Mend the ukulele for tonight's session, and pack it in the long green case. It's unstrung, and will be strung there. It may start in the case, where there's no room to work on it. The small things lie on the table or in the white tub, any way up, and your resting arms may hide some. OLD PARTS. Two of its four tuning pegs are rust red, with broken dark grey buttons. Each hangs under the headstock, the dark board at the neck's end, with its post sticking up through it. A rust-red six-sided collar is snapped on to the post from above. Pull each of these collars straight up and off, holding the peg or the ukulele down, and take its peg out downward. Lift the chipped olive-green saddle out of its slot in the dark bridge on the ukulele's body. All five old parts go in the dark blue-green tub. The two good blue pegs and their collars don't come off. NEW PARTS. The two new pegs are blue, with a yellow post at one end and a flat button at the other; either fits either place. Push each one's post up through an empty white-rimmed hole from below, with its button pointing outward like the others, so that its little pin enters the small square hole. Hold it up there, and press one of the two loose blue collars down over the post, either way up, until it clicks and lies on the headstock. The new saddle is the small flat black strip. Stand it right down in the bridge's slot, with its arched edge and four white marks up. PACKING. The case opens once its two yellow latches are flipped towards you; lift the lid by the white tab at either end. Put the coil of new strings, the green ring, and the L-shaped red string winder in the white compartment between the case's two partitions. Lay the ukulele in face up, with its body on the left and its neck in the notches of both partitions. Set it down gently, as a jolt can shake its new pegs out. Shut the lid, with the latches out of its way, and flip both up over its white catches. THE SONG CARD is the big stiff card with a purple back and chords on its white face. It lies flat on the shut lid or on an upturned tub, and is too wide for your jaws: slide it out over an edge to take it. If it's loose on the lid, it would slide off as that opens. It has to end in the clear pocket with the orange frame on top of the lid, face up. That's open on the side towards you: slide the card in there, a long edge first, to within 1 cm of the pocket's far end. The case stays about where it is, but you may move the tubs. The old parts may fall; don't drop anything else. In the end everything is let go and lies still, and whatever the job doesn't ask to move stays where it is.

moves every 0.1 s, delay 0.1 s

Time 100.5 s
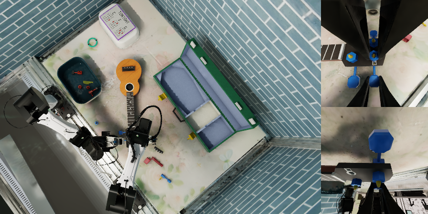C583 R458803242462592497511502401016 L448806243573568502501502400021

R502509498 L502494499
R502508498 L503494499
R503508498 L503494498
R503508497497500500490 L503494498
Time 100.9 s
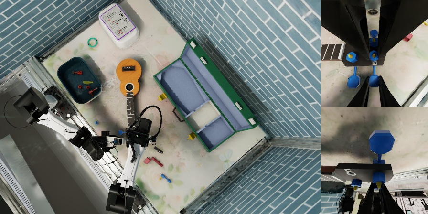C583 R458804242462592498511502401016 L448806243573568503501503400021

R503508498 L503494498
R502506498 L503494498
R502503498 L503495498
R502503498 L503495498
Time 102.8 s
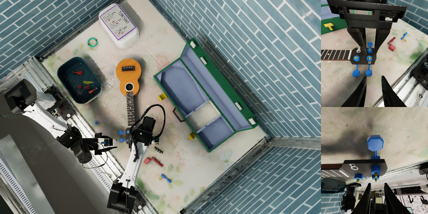C583 R462798241462592495509499400027 L443791240581559499504492400031

R537485453513512490500 L454541536505483517500
R544498450511515486500 L452544542506480516500
R549507450509518483500 L451544546506477516500
R555513452507521479500 L450544549508476515500
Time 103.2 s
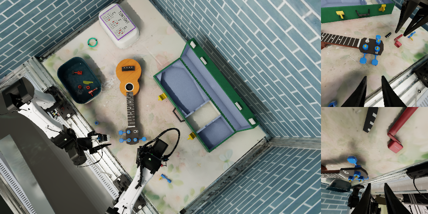C583 R474796224470595510490508401027 L435793244577563507519488403031

R559515453506522477500 L450543552509475514500
R560515453504522476500 L451541554511476513500
R562514454503522475500 L451540556513476513500
R559511458501520476500 L453539556515478513500
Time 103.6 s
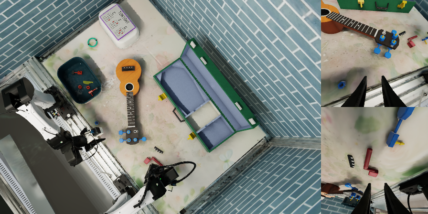C583 R489804206490598517462512408027 L426796250572567519540483410031

R557508461500517477500 L455537555517479512500
R550503471500512479500 L460533551517483512500
R543500478500508482500 L464529548518486511500
R531496489500503486500 L470525543518491511500
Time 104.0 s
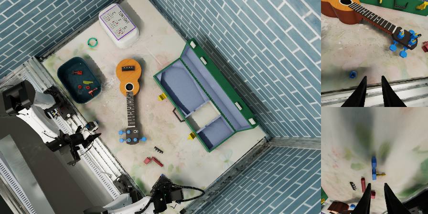C583 R502809193508598516444518419027 L420800255566569530556482419031

R522494497500500489500 L473523539518494511500
R516493501501499491500 L476522536518497512500
R513493502501499492500 L477521535518498512500
R511492502501499493500 L478521534519499512500
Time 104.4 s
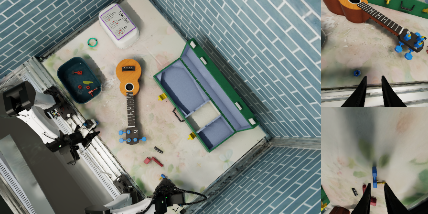C583 R505810190514598515444520420027 L418801257565568533560481422031

R511492502501499494500 L478521534519499512500
R510492501501500494500 L480517530517499511500
R508493501501500495500 L485509521512499509500
R506494501501500496500 L490503513507500506500
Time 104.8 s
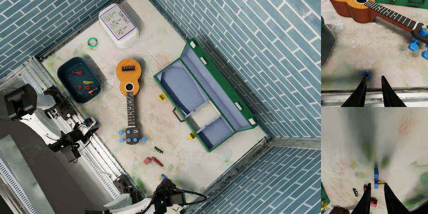C583 R507810191517597515445522419027 L415805263560568542562493421031

R504496501 L493502509504500505500
R503498501 L495502505503500504500
R502498501 L496501503501500503500
R502498501 L498501500
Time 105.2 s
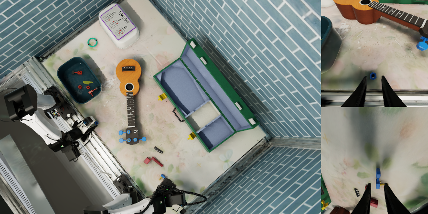C583 R508809191519597515446523419027 L413806265558568545562500421031

R502498501
R501498501
R501499500
hold
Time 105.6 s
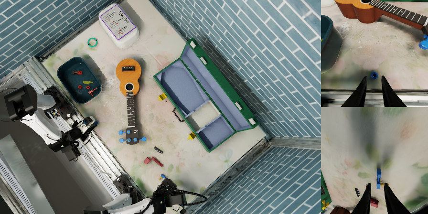C583 R508809191520597515446524419027 L413806265557569545562501422031

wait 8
R500507501
R501512501
R502515501500499500500
R500514501
R497514501
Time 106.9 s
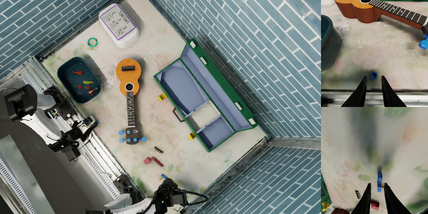C583 R510810191520597515446524419027 L413806265557569545562500421031

R497514501
R497516500500498501500
R497516500
R497516501
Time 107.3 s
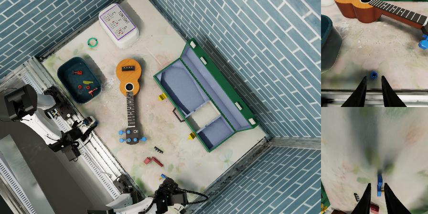C583 R510813191520597515446524419027 L413806265557569545562500421031

R496513501
R495510501
R495508501
R494507501
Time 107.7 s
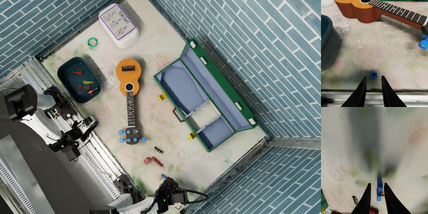C583 R511815191520597515447524419027 L413806265557569545562500421031

R493507501
R492508500
R494506500
R497503501
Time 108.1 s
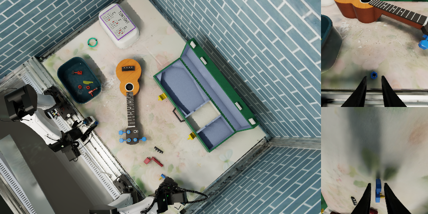C583 R510816191519597515447523419027 L413806265557569545562500421031

hold
hold
hold
hold
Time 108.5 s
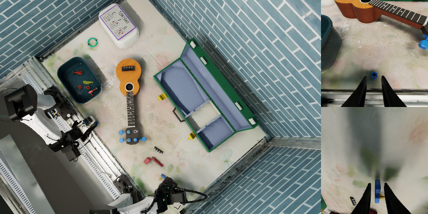C583 R510817191519597516447524419027 L413806265557569545562500421031

R500500500500500500473
R500500500500500500473
R500500500500500500491
R499500500500500500492
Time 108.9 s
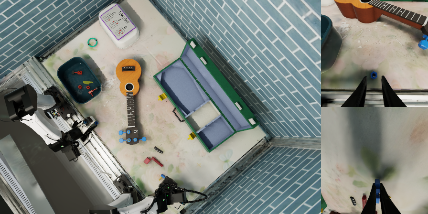C583 R510817191519597516447524418009 L413806265557569545562500421031

R499500499499500500492
R500500499500500500492
R500492499
R500485500
R499480500
R503476501
R500478495489499506492
R495483491478498513492
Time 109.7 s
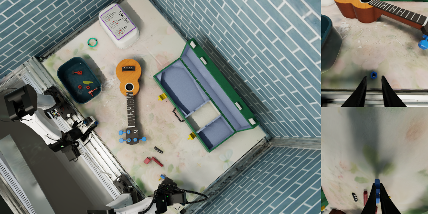C583 R509813191518597516447523418009 L413806265557569545562500421031

R491486484466498520492
R485489476458499524492
R481489470454501525492
R480486467453502524492
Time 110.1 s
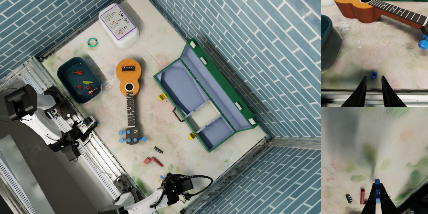C583 R509809191500599490453491412009 L413806265557569545562500421031

R479485470456503523492
R479484473459505522492
R479487479463507521492
R479490484466508519492
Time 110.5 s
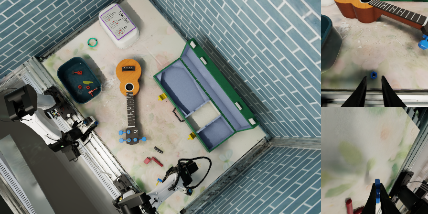C583 R505809187477586455459450424009 L413806265557569545562500421031

R479496488464507519492
R479500490462506520492
R484498490470504515492
R489493488479502509492
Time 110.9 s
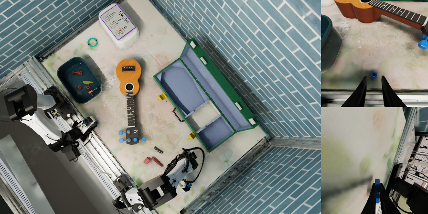C583 R500813187459564435468423444009 L413806265557569545562500421031

R494488489487501503492
R497491491490499503492
R497495491491499504492
R497498491491498504492
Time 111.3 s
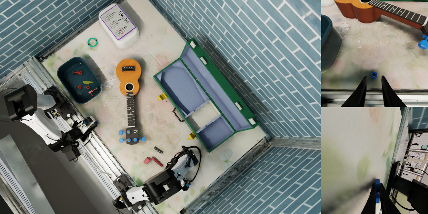C583 R499814186456558432468419451009 L413806265557569545562500421031

R497497492492498503492
R498497493493499502492
R499497494494499501492
R499497494494499502492
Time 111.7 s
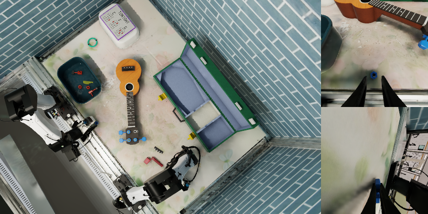C583 R498814186455556431470417453009 L413806265557569545562500421031

R499497494494499502492
R499497494494499502492
R499497495494499501492
R500497497496499500492
R501497498
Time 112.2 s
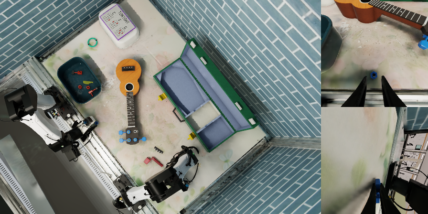C583 R498814185454553428471415456009 L413806265557569545562500421031

R501497499
R501497499
R500497499499499500529
R500498499499499501529
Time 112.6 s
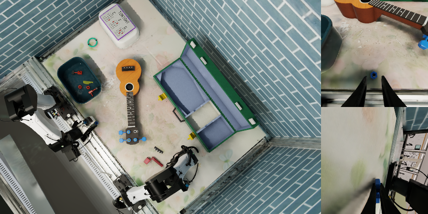C583 R498814184455552428471415457012 L413806265557569545562500421031

R500498500500500501521
R502506503503501498500
R502506503503501498500
R502506504503501498500
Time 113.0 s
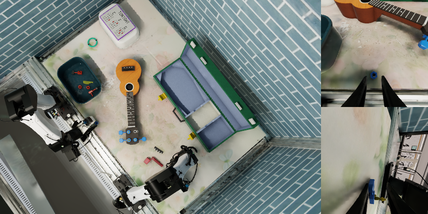C583 R498812183455549426473413459036 L413806265557569545562500421031

R505505508503501498500
R508504512503501498500
R510500515503501498500
R508497516
R504492514
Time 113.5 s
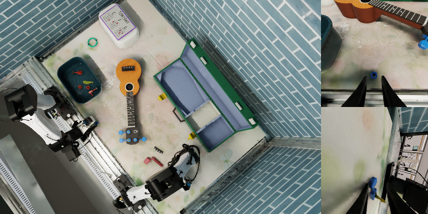C583 R501812186456551426471414457036 L413806265557569545562500421031

R501487511
R497481508499502503500
R495476506498502505500
R489476500508504507500
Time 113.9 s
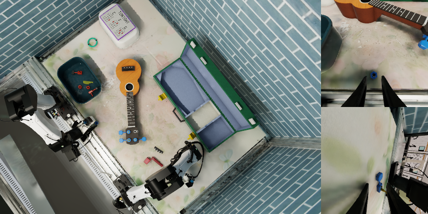C583 R505812190460557428467418454036 L413806265557569545562500421031

R484477494519505508500
R481481490533506506500
R482485489543507502500
R484493492549505497500
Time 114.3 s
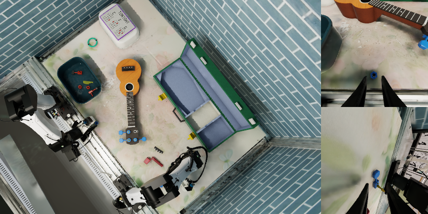C583 R503809188455569443464428441036 L413806265557569545562500421031

R486499496551503494500
R490502500549501490500
R494502503546500487500
R497501506538498487500
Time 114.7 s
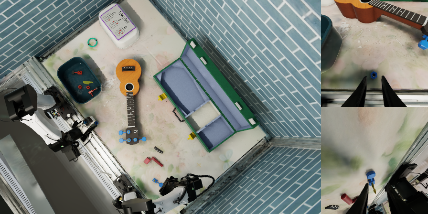C583 R499809183460590485450465421036 L413806265557569545562500421031

R498499508531497487500
R499498510522495491500
R498497511515495495500
R497497510509495498500
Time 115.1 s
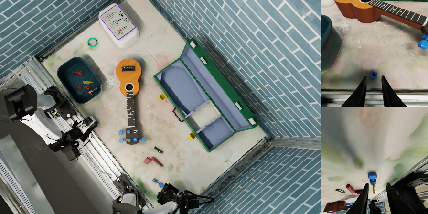C583 R500811182471595509445491417036 L413806265557569545562500421031

R495497508507497499500
R494496507506498500500
R493496506505498500500
R494496505504498500500
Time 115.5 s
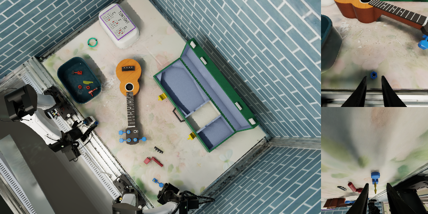C583 R500811183473595512447496415036 L413806265557569545562500421031

R495496503
R496498501
R496499501
R497500500
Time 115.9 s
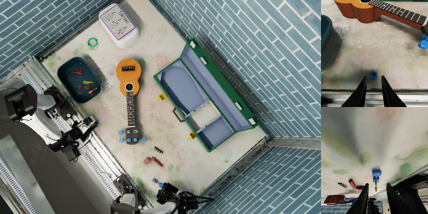C583 R499810184473595515449499414036 L413806265557569545562500421031

hold
hold
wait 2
R500506500499501500500 L501506502499498501500
R499511501 L502511503499497502500
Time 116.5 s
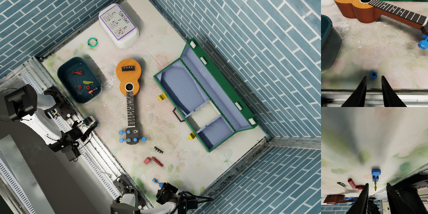C583 R499810185472595515449499414036 L413806265557569545562500421031

R500515502499502500500 L502514503498496502500
R503512501 L500514504499497503500
R506511502 L499516504500497504500
R505512502 L497517505500497504500
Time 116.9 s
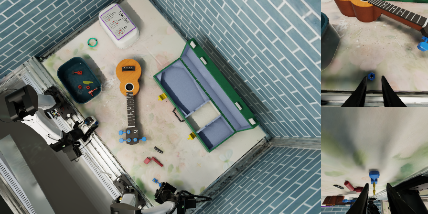C583 R497812185472595515448498415036 L414807264557569544563497423031

R504513503500502499500 L497519507500497505500
R503514503 L496520507500497505500
R504514503 L495521508500496506500
R504512503 L494520508500497507500
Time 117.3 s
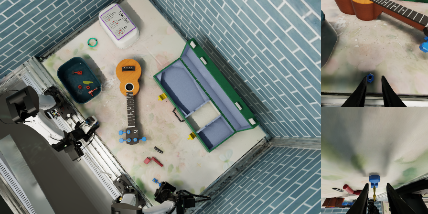C583 R497815185472595515447498415036 L415809265556569545565496424031

R505509503 L494517507500497506500
R505506502 L494514507501498506500
R505505502 L493513506501499505500
R504504502 L493512507501499505500
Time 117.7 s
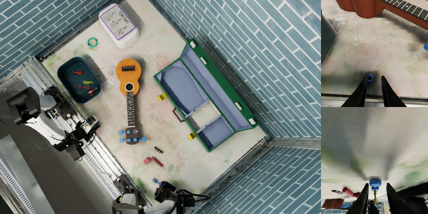C583 R497817185473595515447499415036 L415811265555570545566496425031

R503504502 L493512507501499505500
R503503502 L494510506502499505500
R503502501 L496507503501500504500
L498503501
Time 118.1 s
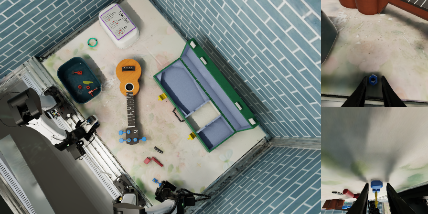C583 R497818185473595515447498415036 L414813266552572546567499426031

hold
hold
hold
hold
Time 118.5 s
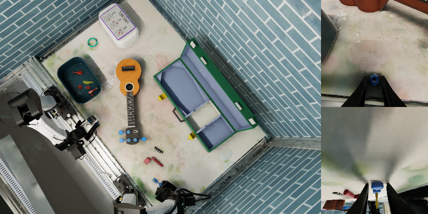C583 R498818186473595515446498416036 L414814266551573546567501425031

R500499500500501500464 L501498500500500499469
R500499500500501500464 L501498500500500499469
R500500500500500500480 L500499500500500499484
R500499500500500500480 L500499500500500499484
